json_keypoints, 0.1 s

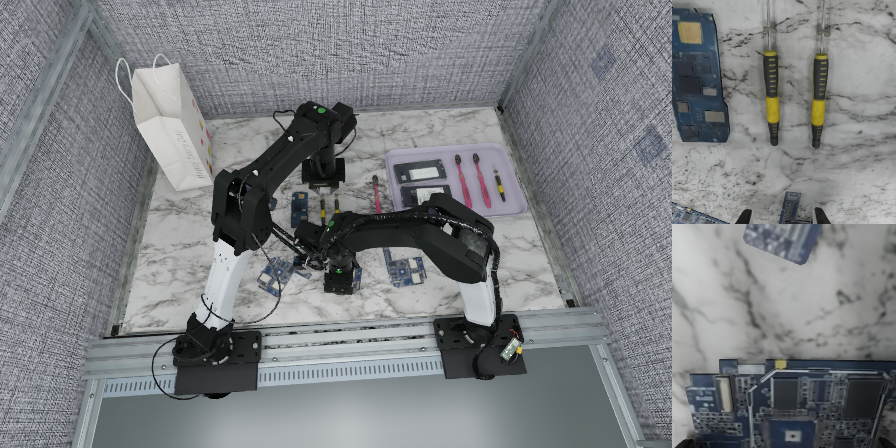R 160 7 13, 0 -1 -100, 99 -17 0, 79. L 354 34 128, -1 1 -100, -4 -100 0, 26. Camera -169 23 902, 48 -1 -88, -6 -100 -2
{"right": {"points": [159.7, 8.3, 133.1, 110.7, 15.3, 13.1, 208.5, -1.3, 13.1]}, "left": {"points": [355.0, 33.7, 247.9, 353.5, 11.3, 127.8, 355.1, 57.3, 128.0]}}

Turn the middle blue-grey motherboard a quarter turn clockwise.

{"right": {"points": [158.7, 7.8, 134.2, 117.3, 12.5, 14.3, 198.8, -1.3, 14.1]}, "left": {"points": [355.0, 33.7, 247.9, 353.4, 10.9, 127.8, 355.1, 57.7, 128.0]}}
